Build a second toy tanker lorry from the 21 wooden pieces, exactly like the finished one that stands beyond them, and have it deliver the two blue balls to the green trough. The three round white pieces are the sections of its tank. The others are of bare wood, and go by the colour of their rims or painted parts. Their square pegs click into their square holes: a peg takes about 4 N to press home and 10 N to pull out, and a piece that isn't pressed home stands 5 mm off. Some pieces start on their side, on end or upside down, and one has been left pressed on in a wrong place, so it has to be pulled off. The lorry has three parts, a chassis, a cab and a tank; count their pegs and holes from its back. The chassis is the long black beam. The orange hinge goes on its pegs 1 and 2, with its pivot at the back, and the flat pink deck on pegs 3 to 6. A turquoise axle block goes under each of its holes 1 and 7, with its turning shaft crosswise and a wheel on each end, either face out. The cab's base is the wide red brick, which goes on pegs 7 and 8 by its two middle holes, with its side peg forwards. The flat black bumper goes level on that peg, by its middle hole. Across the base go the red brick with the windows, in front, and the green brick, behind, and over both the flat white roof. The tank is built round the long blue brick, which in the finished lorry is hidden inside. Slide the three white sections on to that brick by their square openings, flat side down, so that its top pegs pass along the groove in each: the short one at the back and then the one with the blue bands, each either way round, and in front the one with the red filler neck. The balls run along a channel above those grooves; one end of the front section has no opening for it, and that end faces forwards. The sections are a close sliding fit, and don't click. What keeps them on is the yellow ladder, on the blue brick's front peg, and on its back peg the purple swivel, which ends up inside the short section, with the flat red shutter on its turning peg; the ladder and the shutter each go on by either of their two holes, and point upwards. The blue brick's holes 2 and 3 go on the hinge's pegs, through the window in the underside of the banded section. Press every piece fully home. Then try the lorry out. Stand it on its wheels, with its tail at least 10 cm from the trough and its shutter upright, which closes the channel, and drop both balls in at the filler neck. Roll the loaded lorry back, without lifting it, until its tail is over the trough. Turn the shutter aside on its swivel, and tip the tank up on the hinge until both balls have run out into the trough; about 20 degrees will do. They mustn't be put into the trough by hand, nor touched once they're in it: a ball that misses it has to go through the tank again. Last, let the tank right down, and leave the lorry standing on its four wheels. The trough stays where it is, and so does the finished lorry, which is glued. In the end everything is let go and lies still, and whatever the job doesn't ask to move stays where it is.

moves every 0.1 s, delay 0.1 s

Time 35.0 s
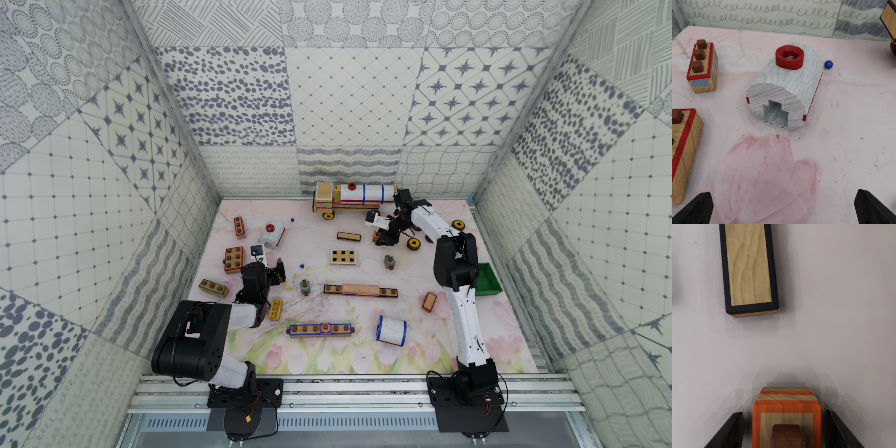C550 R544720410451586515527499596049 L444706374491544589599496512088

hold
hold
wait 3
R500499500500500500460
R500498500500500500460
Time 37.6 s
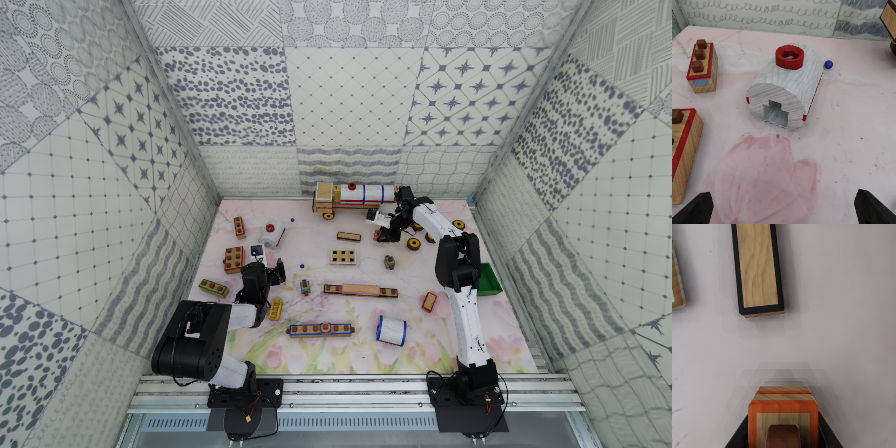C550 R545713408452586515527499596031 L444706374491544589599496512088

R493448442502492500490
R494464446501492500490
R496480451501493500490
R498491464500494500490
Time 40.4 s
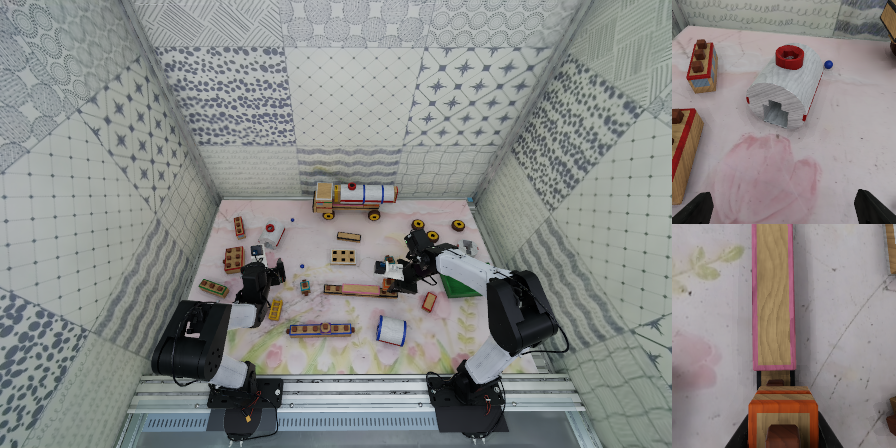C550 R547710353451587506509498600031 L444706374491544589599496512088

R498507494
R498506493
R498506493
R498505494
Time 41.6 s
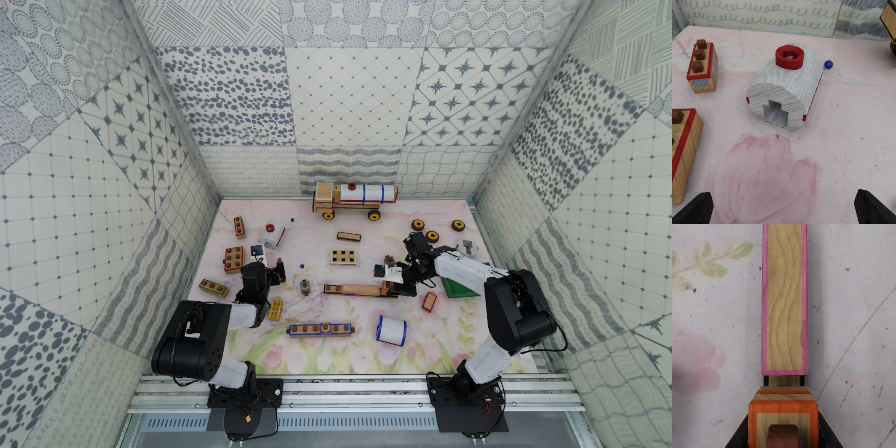C550 R547711352450586504506499600031 L444706374491544589599496512088

R498500500
R495501501501500501490
R495501501
R496501501
R499501501
R499501500499501500490
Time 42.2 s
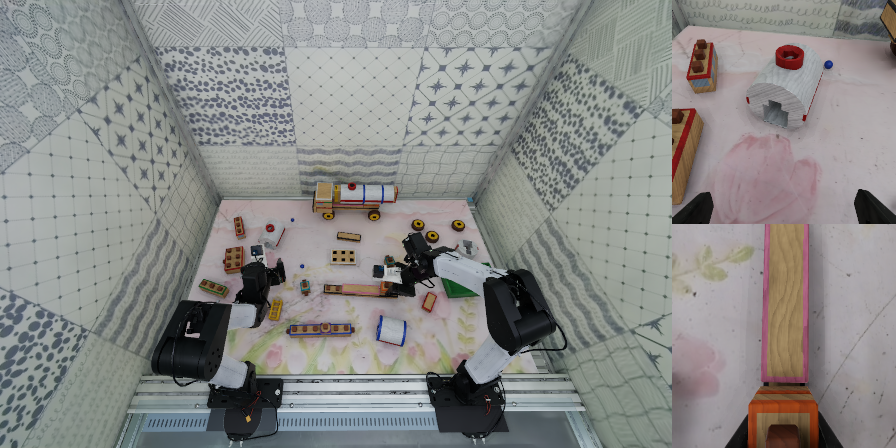C550 R546712352449586505505498600031 L444706374491544589599496512088

R499502500
R500503500
R500503500498501499490
R500503500
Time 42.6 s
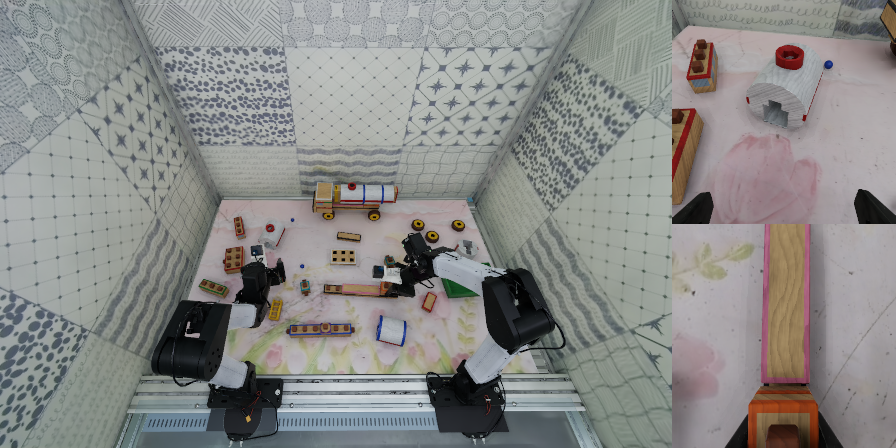C550 R546712352450586504505499600031 L444706374491544589599496512088

R500503499
R500503500
R500503499
R501503499
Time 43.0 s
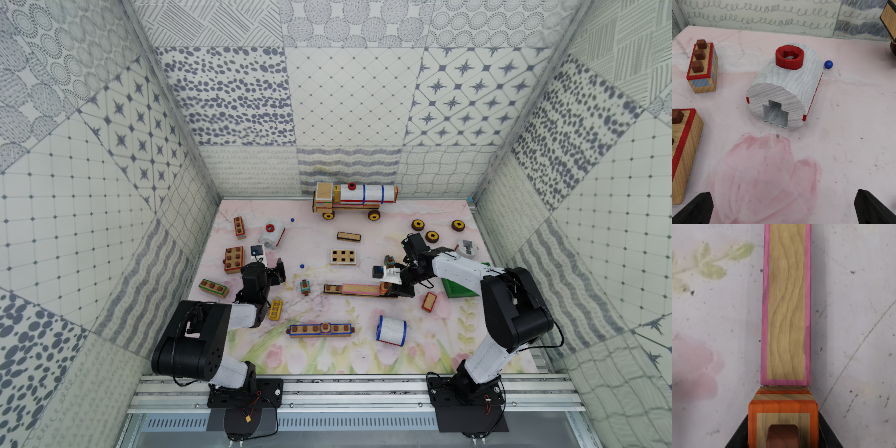C550 R545713352449586504505499600031 L444706374491544589599496512088

R501502499
R501502499
R501502499
R501502499
R501502499
R501502499
R501502499
R501501499
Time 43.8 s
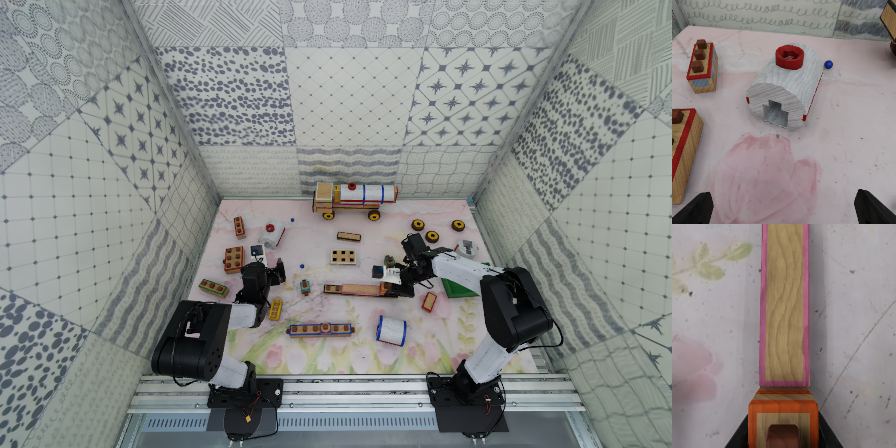C550 R545713352449586503506500600031 L444706374491544589599496512088

hold
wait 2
R503509498499501497490
R506519496499501495490
R509525494498501493490
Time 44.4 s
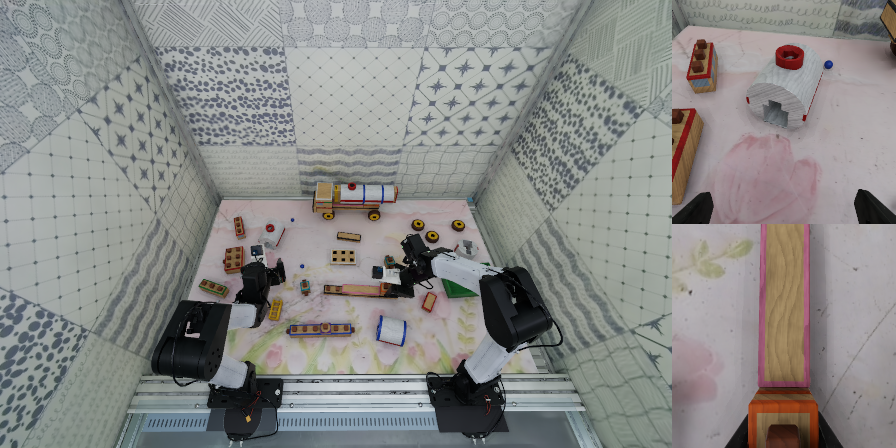C550 R545714351450587503506500600031 L444706374491544589599496512088

R512527492497501492490
R512526491496501492490
R510523492496501493490
R511523491495501492490
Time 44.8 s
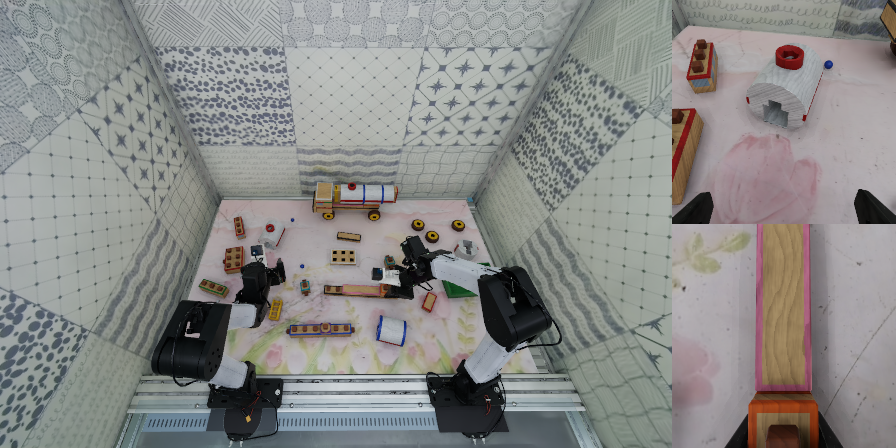C550 R546716351450587504507499600031 L444706374491544589599496512088

R505512495498501496490
R499501499500500500490
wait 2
R501502499
R501502499
R501502499
R501502499
R501502499
R501502499
R501502499
hold
R501502499
R501502499
R501502499
R500501500500500500525
R500499500500500500525
R500499500500500501523
R499496503
R499496504
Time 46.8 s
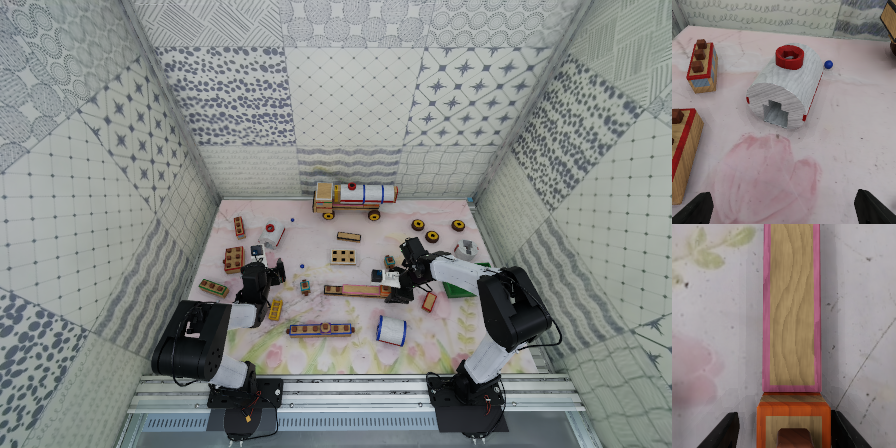C550 R546717350451587504506499600055 L444706374491544589599496512088

R499495504
R499495505
R499495505
R499495505
R498495504
R498495504
R498495504
R498495504
R498496504
R499497503
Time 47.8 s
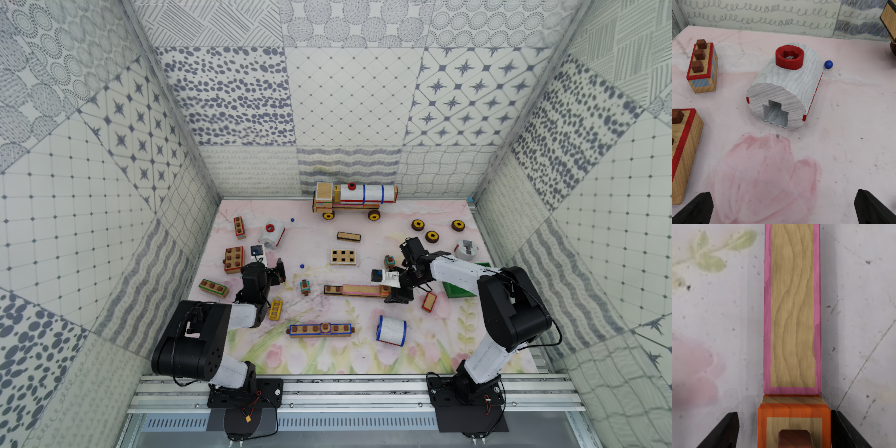C550 R545716350450587504506499600055 L444706374491544589599496512088

R500498501
hold
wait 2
R502494500502500500500 L491496504498500500494
R504488500503500501500 L482493507495499500494
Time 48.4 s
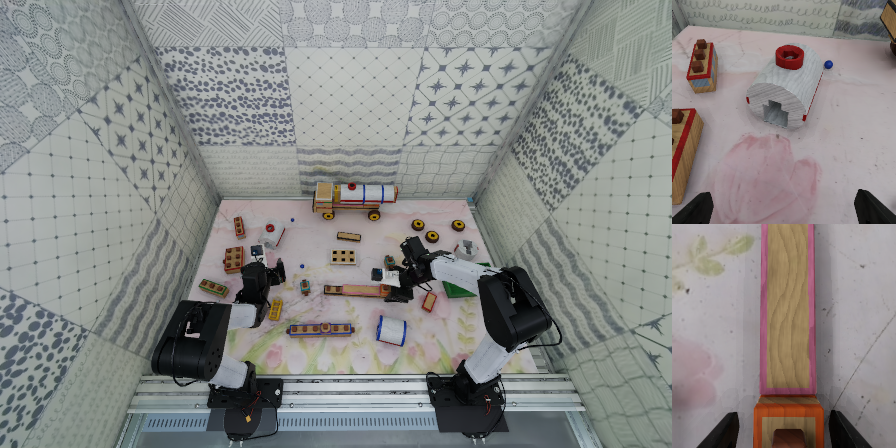C550 R545716351450586504506499600055 L443706374491544589599497512086

R505481499504501501500 L471486512491499499500
R506476498505501502500 L467481515488500499500
R506477496504500502500 L469483513485502499500
R506482494502500501500 L470493509480503499500
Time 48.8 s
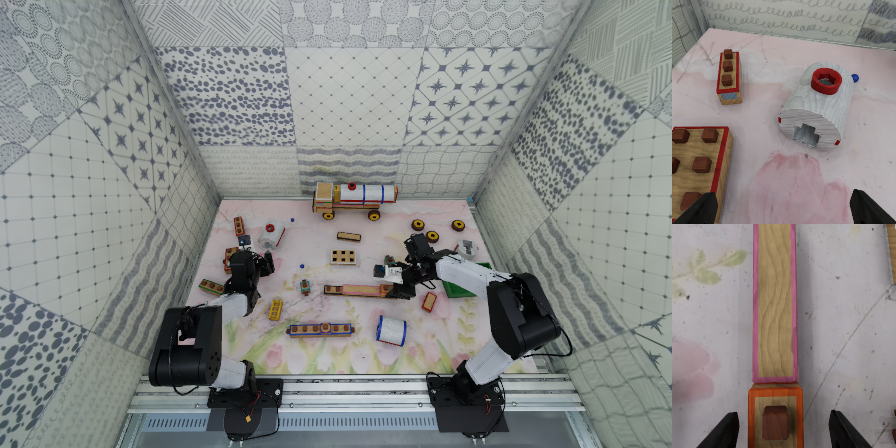C550 R546710353448585510508493599055 L433700380487549586598496518082

R506487492501500500500 L470501505476503498500
R504490493 L473506503476503498500
R503493494 L472514503473503497500
R502497495 L472520501471502497500
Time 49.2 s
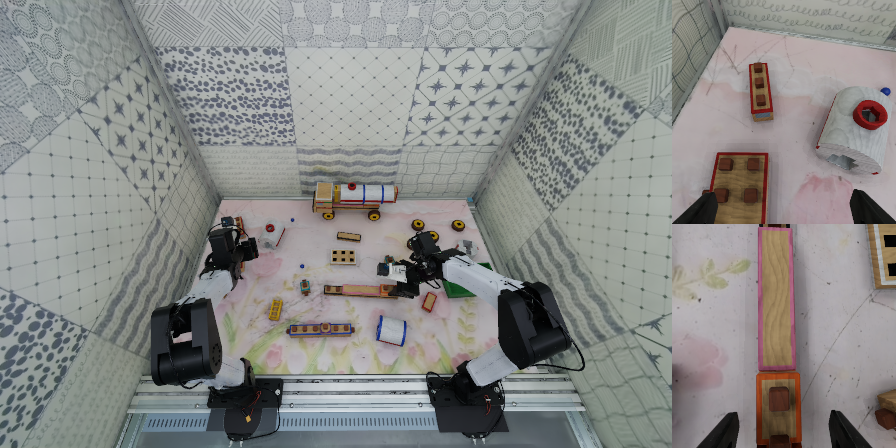C550 R547705351447584512509491599055 L419693386486563576598498520082

R502498496 L478520499475502497500
R501498497 L484524497477502497500
R501498497 L490528495479502497500
R501498498 L490529498481502497500
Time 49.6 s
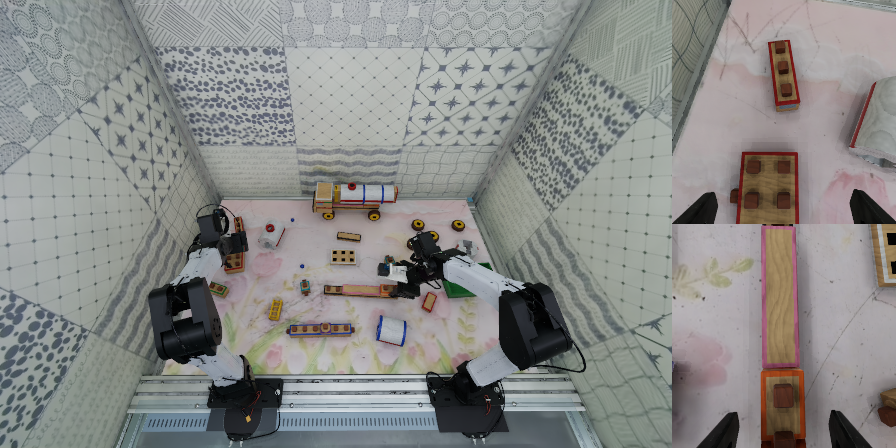C550 R548705351447584511509492599055 L412698388487578562598499521082

R501498498 L490525498484501498500
L492516496488501498500
L495513496492501499500
L496511497494501499500
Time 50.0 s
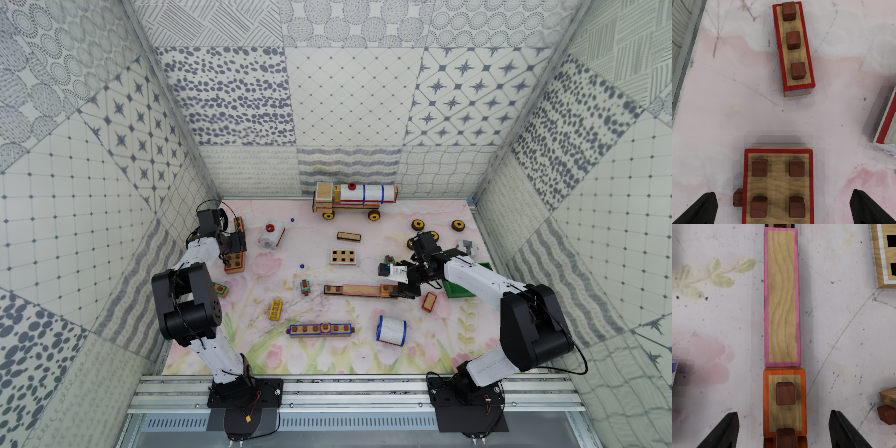C550 R548704351447584511508492599055 L410703389489584553598500521082

L496513498495501499500
L496513499495500499500
L496512500496500500500
L495510501496500500500
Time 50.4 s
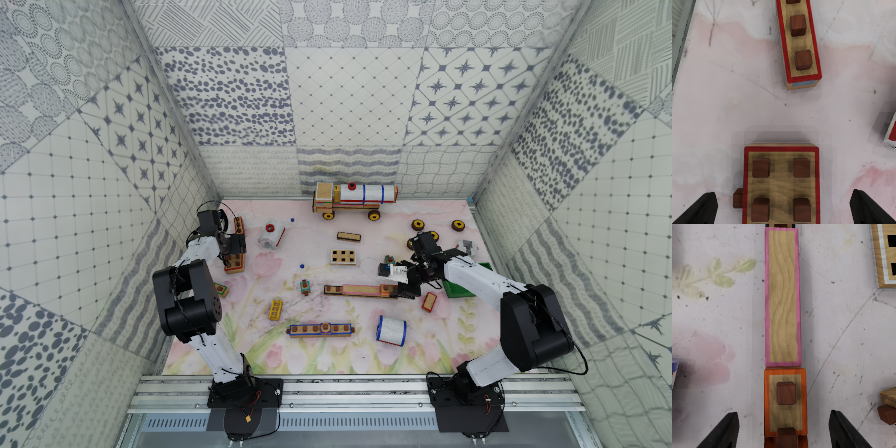C550 R548704350447584511508492599055 L409706388490586550598500521082

L495508501497500500500
L496505500
L496503499
L496502499
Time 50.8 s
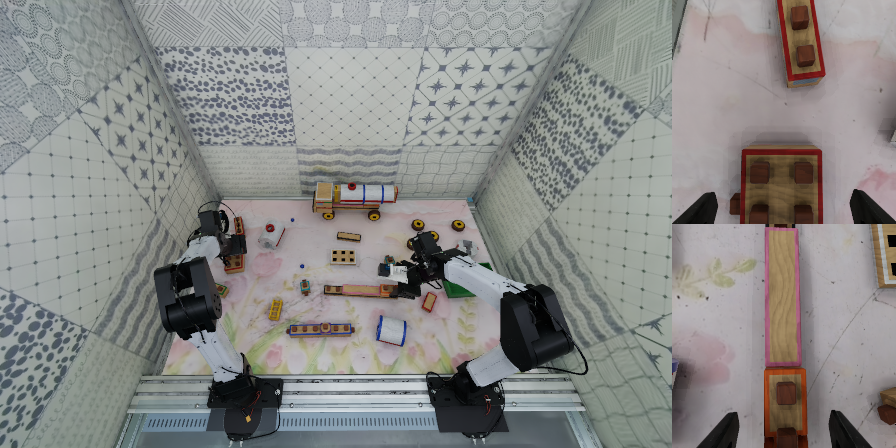C550 R548704350447584511508492599055 L409708388490587548598500521082

L496502499
L496502499
L497502499
L499502499
L500502499
hold
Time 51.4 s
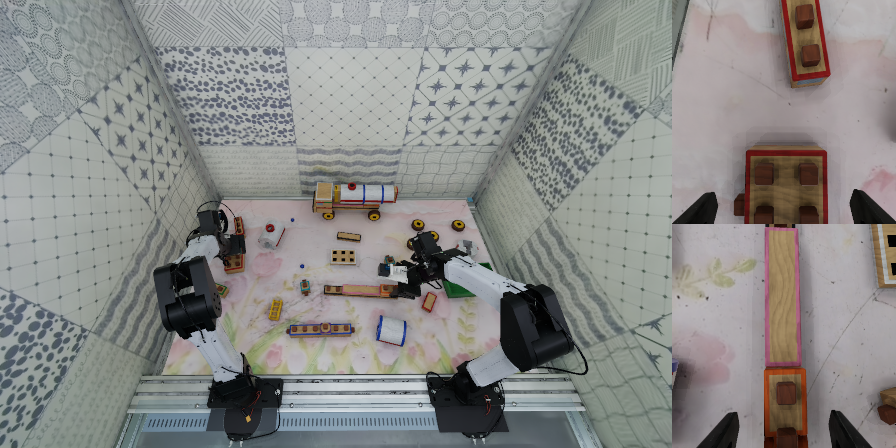C550 R548704350447584511508492599055 L408709388490587548598500521082

hold
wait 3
L501506503
L502512505500501500500
L502518507
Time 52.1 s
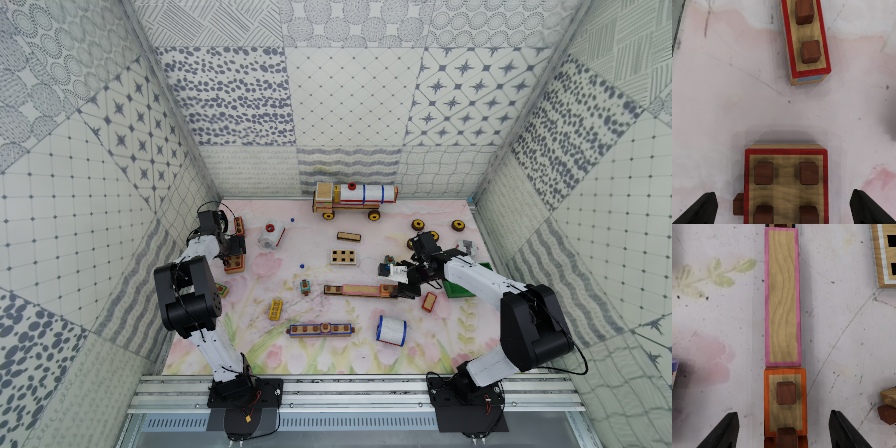C550 R548704350447584511508492599055 L408710388490588547598500520082

L501517508
L501514508
L501511507
L502509505
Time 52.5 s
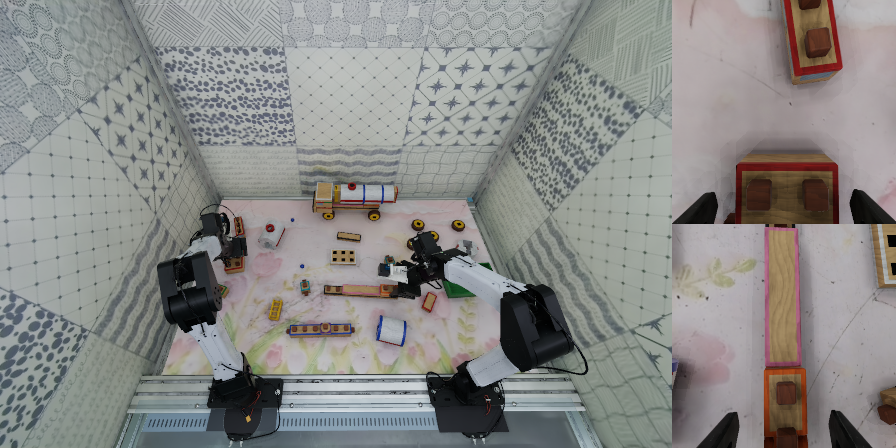C550 R548704350447584511508492599055 L408715390491588546598500520082

L503510504
L503511503
L503513502
L503513501
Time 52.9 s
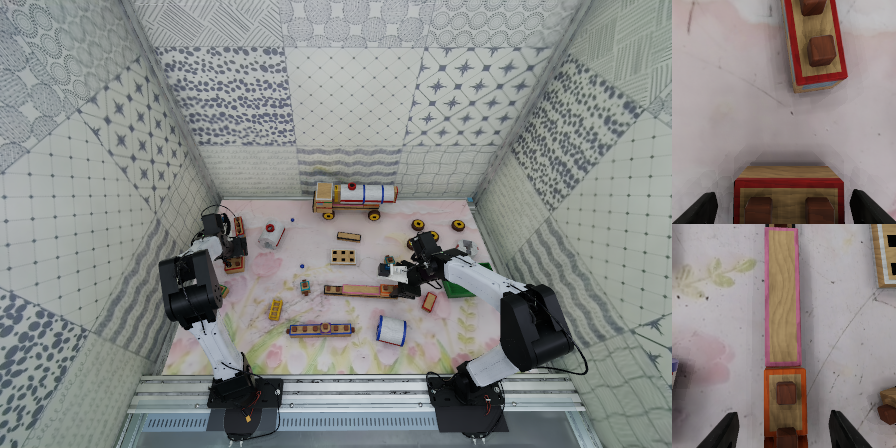C550 R548704350447584511508492599055 L407717392490588547598500520082

L504510500
L504507499
L504506498
L504506497
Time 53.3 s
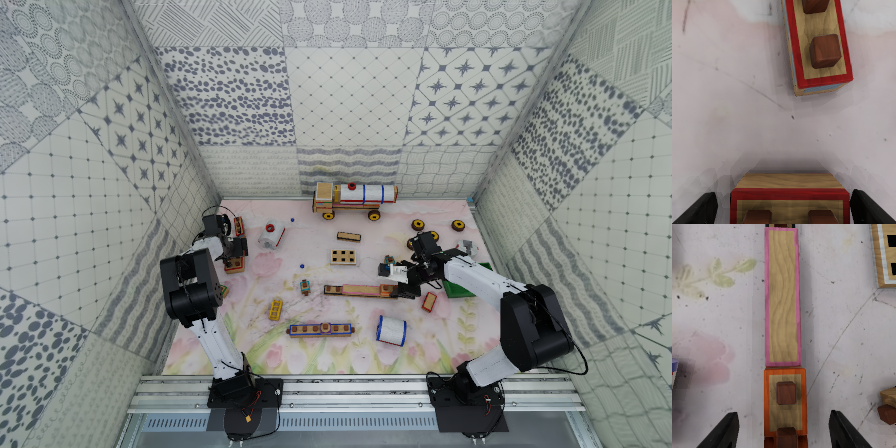C550 R548704350447584511508492599055 L407718392490588547598500520082

L504506497
L504505497
L502502499
hold
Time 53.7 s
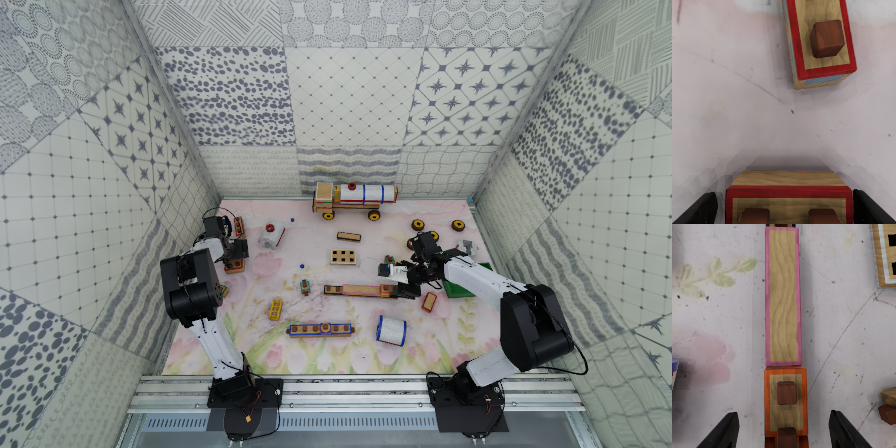C550 R548705350447584511508492599055 L407719391490588547598500520082

hold
hold
hold
hold
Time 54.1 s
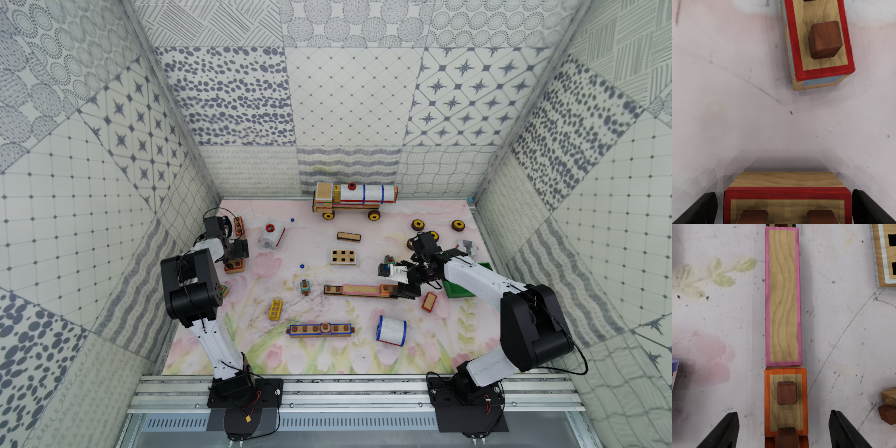C550 R548705350447584511508492599055 L407719391490588547598500520082

hold
hold
L500500500500500500460
L500500500500500500460
L500500499500500500460
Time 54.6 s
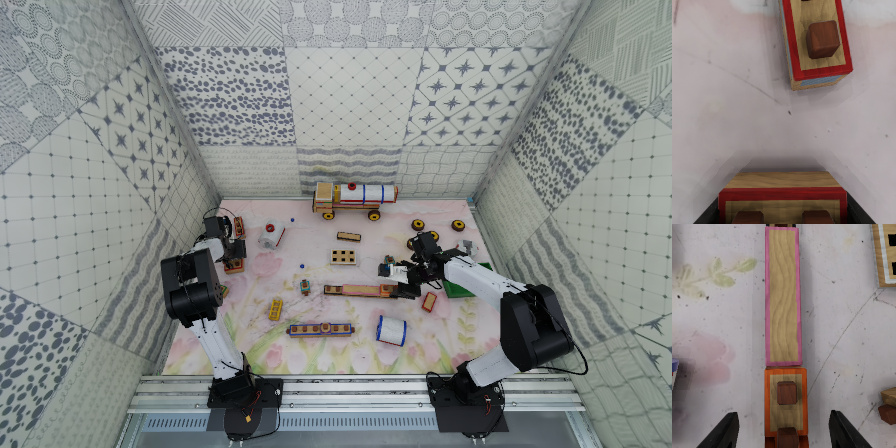C550 R548705350447584511508492599055 L408720391490588547598500520063

L500500500500500500460
L500500500500500500460
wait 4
L500491500502500501490
L500482500504500501490
L499464494504501501490
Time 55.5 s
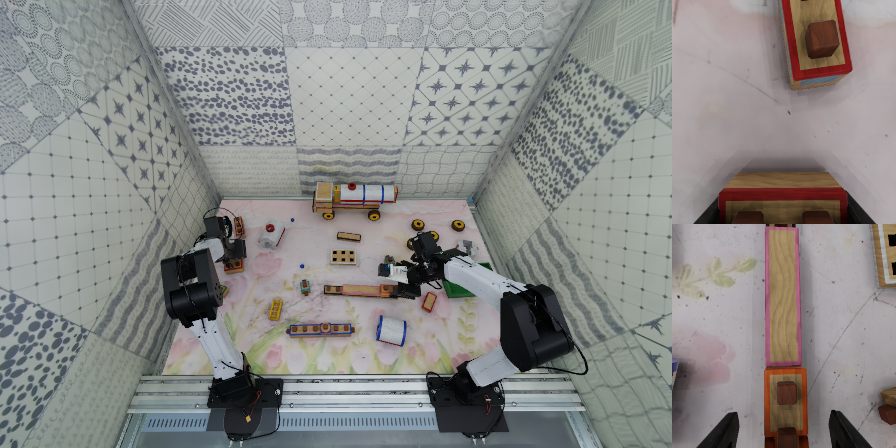C550 R548705350447584511508492599055 L408720391490588547598500520063

L499447490503501501490
L501433478503502501490
L504428468503503501490
L506441461502503501490
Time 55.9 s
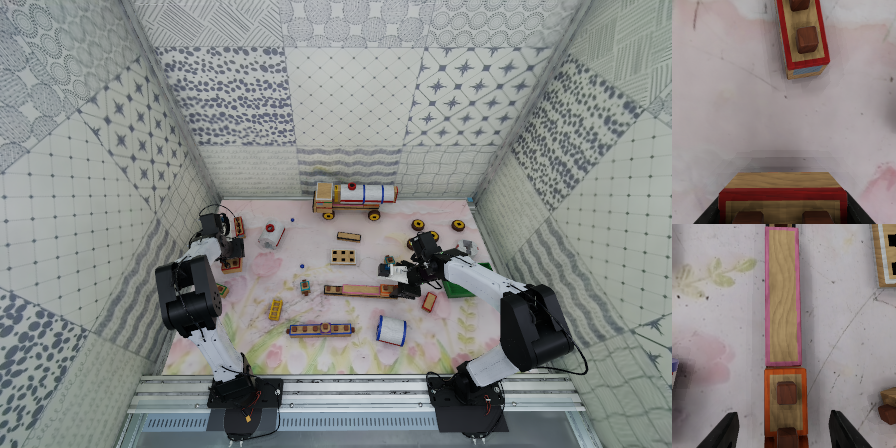C550 R548705350447584511508492599055 L409709387490587548598501518063

L508459455501503500490
L511477452498504498490
L512489451497504497490
L512490454498504498490
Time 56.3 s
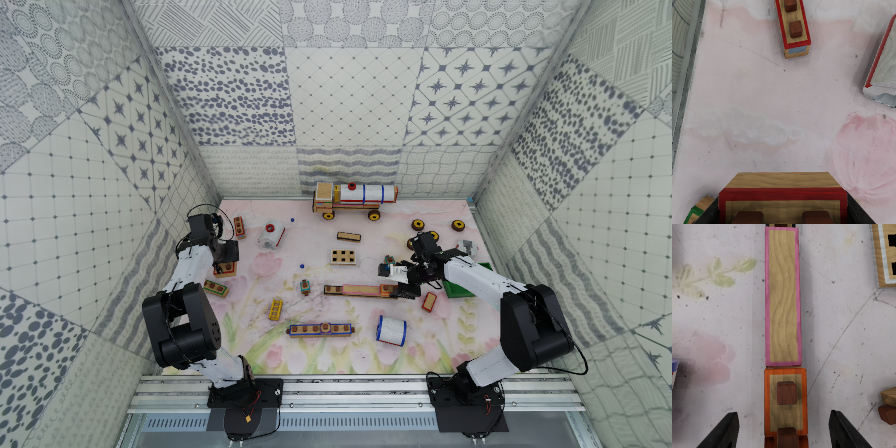C550 R548705350447584511508492599055 L412697372491587548599502515063

L513491455500504499490
L513496457501504499490
L513502459501504499490
L513506460501504499490
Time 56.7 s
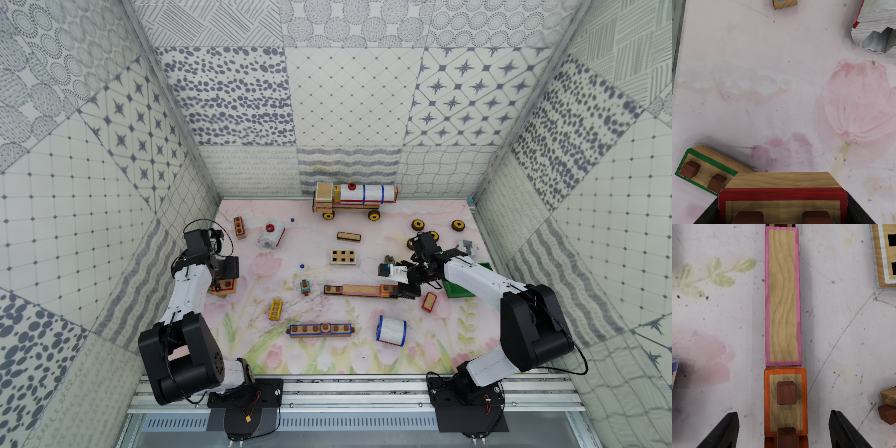C550 R548705350447584511508492599055 L416697359493588547599502512063

L513514466501504499490
L512519470502503499490
L510521476503503499490
L505511488504502499490
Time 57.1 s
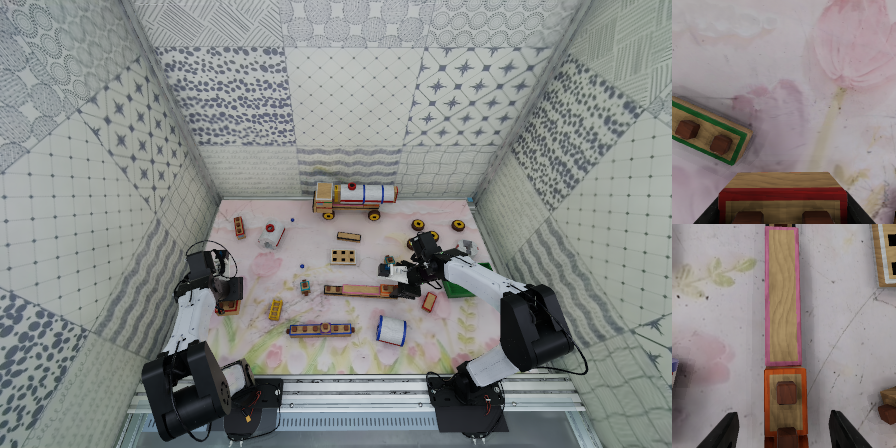C550 R548705350447584511508492599055 L421705345496590543600501509063

L502507499506502500490
L500506506507502501490
L501509505507502500490
L501508504506502500490
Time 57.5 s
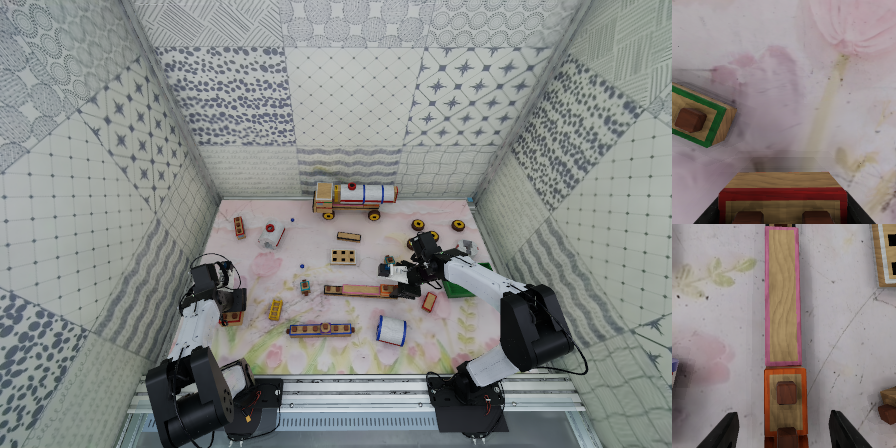C550 R548705350447584511508492599055 L422712340497590543600500507063

L499504507506501500490
L498502508506501500490
L497501508505500500490
L497502507504500500490
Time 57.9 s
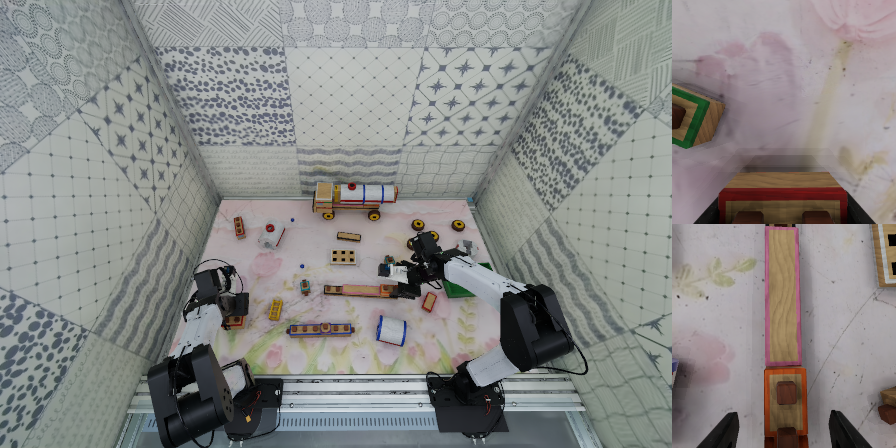C550 R548705350447584511508492599055 L423716340497590544600500506063

L497502507504500500490
L497503506504500500490
L497501506504500499490
L498498506504500499490
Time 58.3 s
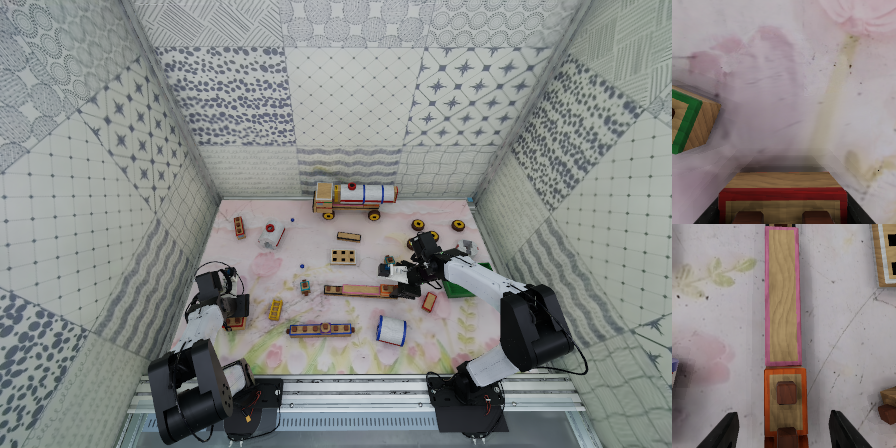C550 R548705350447584511508492599055 L423718340497590544600500506063

L498496507504500499490
L499495506504500499490
L499496505503500499490
L499496504
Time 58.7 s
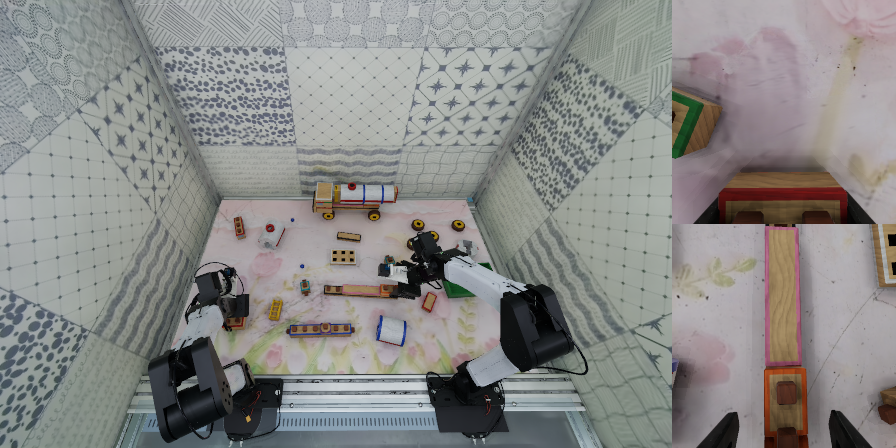C550 R548705350447584511508492599055 L422719340497589545600501506063

L499495504
L500496504
L500496504
L500496503
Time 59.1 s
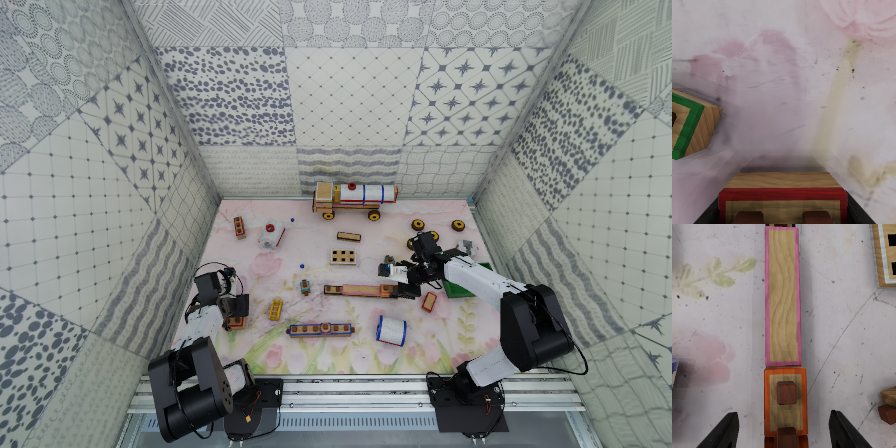C550 R548705350447584511508492599055 L422719341498589546600499506063

L499497503
L499497502
L499497502
L499497502
L499497502
L499498502
L499498502
L499498502
L499498502
L499498501
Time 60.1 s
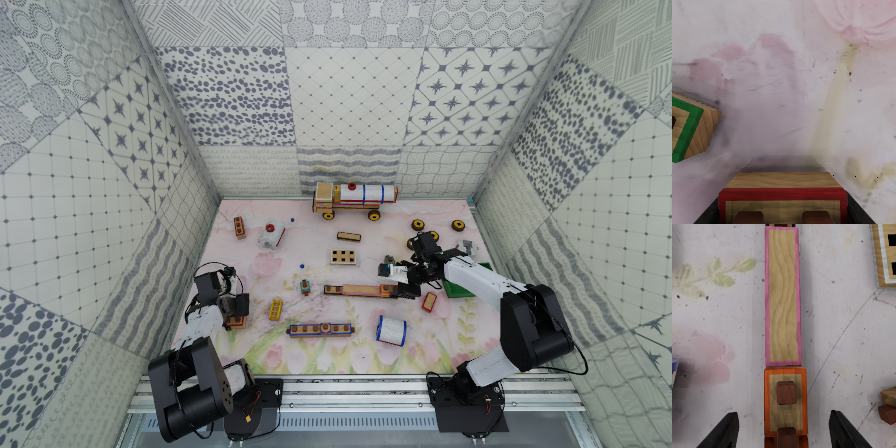C550 R548705350447584511508492599055 L423718341498588547600499506063

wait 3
L500503500
L500506500
L501507500
L501508498
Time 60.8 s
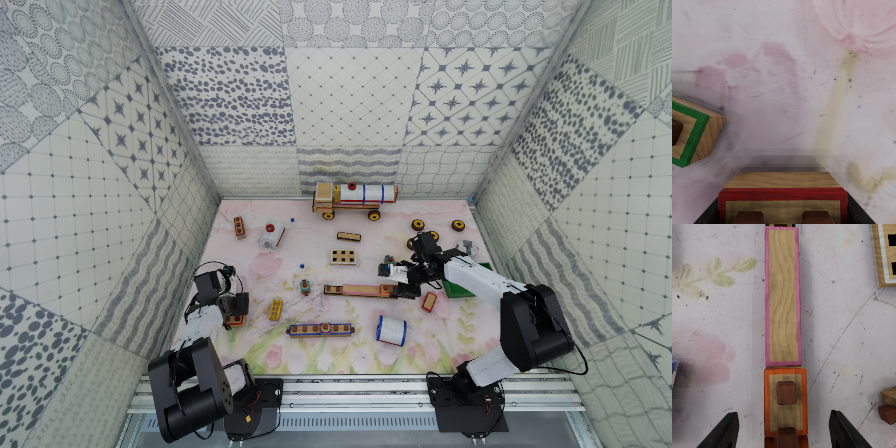C550 R548705350447584511508492599055 L422717343497587549600500506063

L502509496
L503510494497500500490
L503510494497500500490
L503511493496500500490
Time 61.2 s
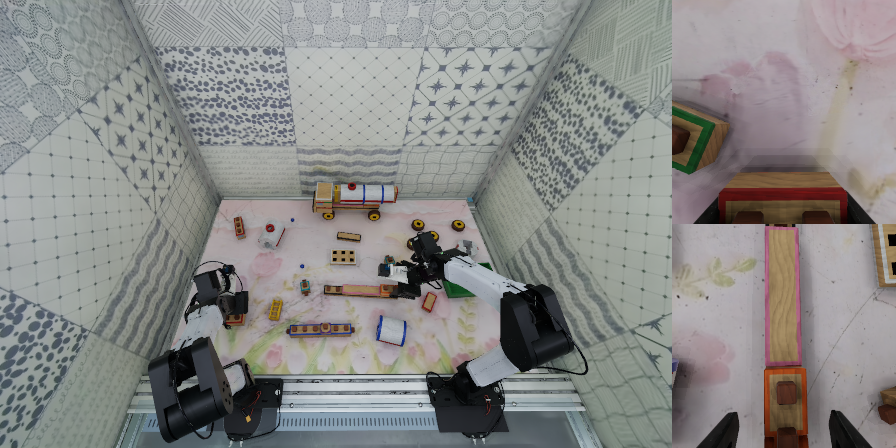C550 R548705350447584511508492599055 L422717343496587550600501506063

L503510493496500499490
L502508494497500499490
L502504497
L501502498
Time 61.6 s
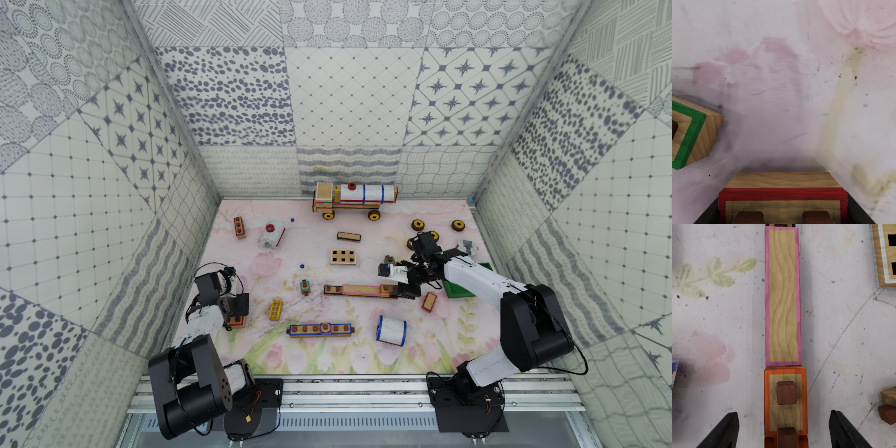C550 R548705350447584511508492599055 L422719342497588548600500506063

hold
hold
L501501499500500500525
L500500499500500500525
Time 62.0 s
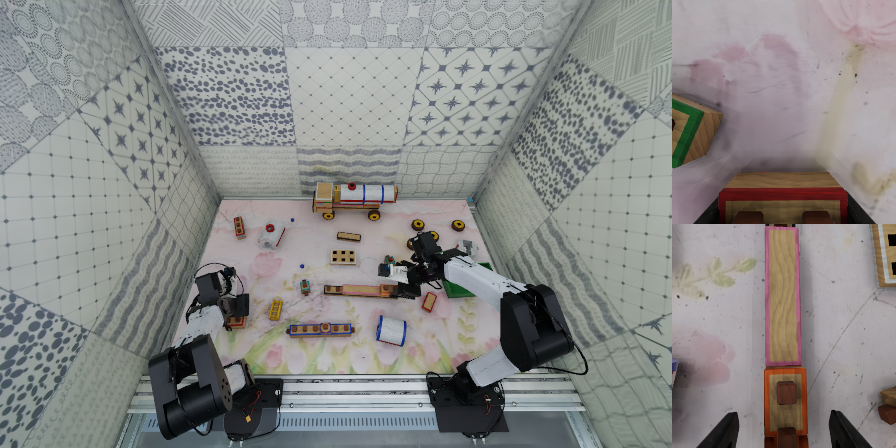C550 R548705350447584511508492599055 L422719342497588547600500506064

L500500499500500500522
L500500500
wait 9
L500491497502500501500
L499482495503499502500
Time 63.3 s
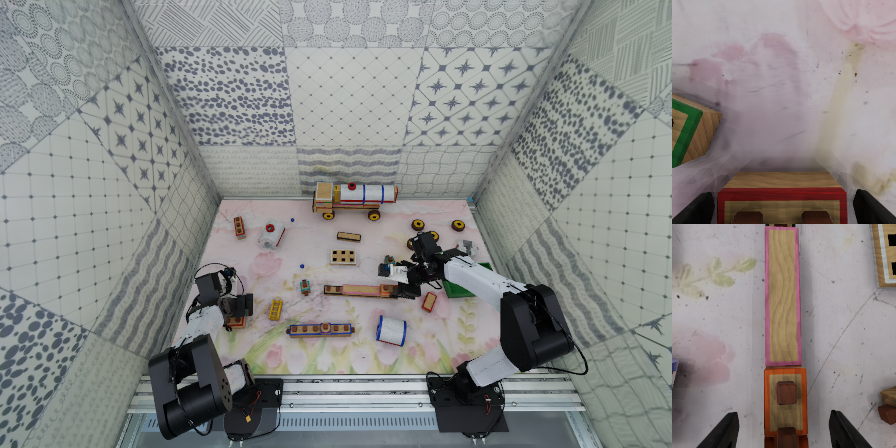C550 R548705350447584511508492599055 L422719342497588547600500506086

L499469491506499503500
L500463488506499503500
L499461500503498501500
L496461514499496499500
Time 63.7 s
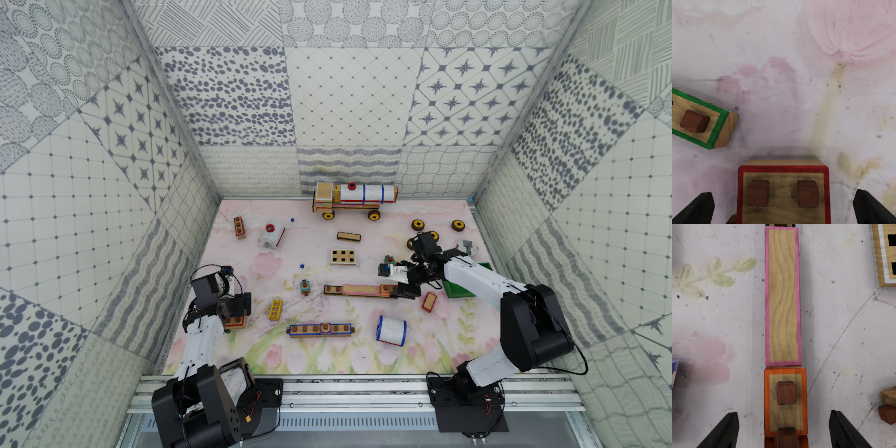C550 R548705350447584511508492599055 L422710340493583555600504507086

L493468530497495498463
L493478537497494498463
L492487537497494498480
L492490526498494499500
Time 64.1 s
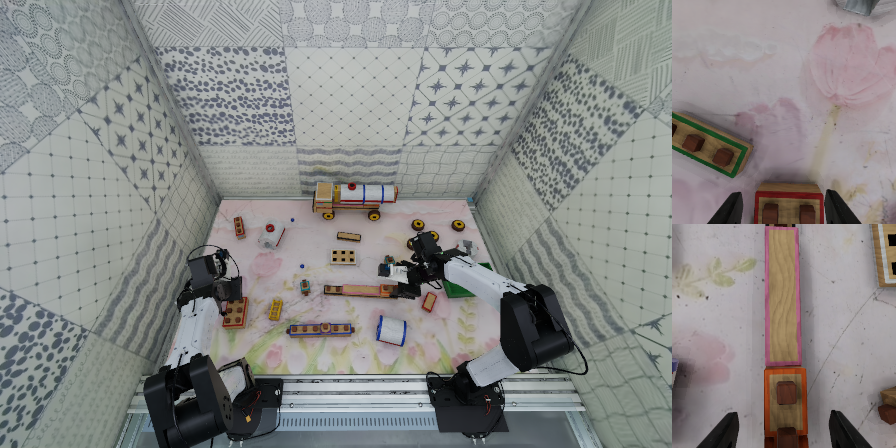C550 R548705350447584511508492599055 L420701350492584553599503510050

L491488530500495500500
L491488535500495500500
L490488544500495500500
L491489534500496500500
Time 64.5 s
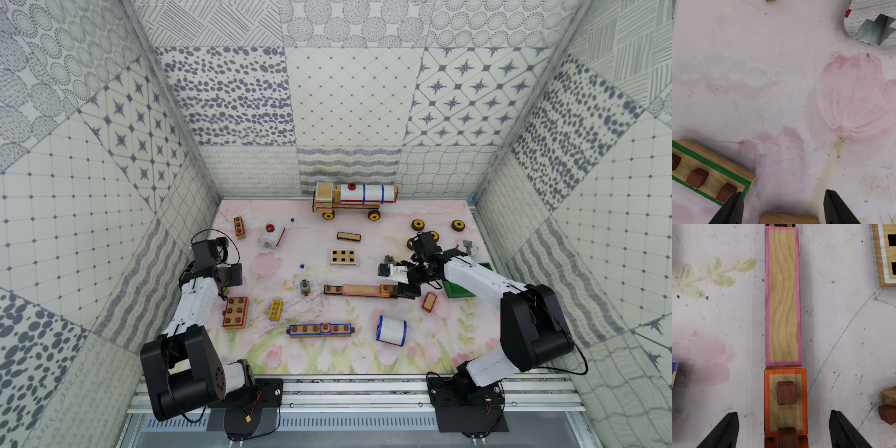C550 R548705350447584511508492599055 L419700360491586551599502514050

L491490534501495500500
L490491536501495500500
L490493544500495500500
L492494533500496500500
